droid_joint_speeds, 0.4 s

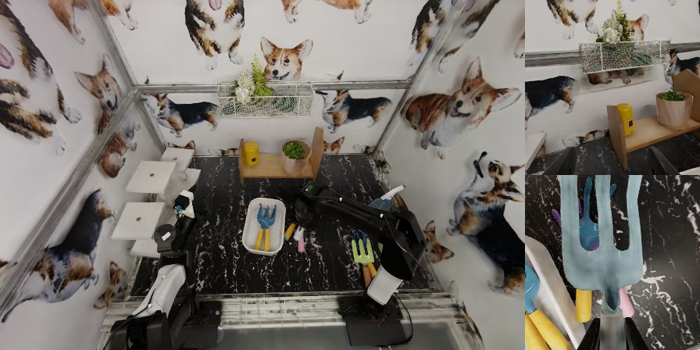R joints 44 100 82 -68 15 74, 267 -101 134, 22 -16 -96, -51 -86 3, 20. L joints 7 55 14 56 27 0, 312 258 285, 91 -35 23, -34 -93 -10, 56. Camera -114 66 872, 64 -2 -76, -3 -100 0

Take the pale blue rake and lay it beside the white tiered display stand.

[0.00, 0.00, 0.00, 0.00, 0.00, 0.00, 1.00, 0.00, 0.00, 0.00, 0.00, 0.00, 0.00, 0.38]
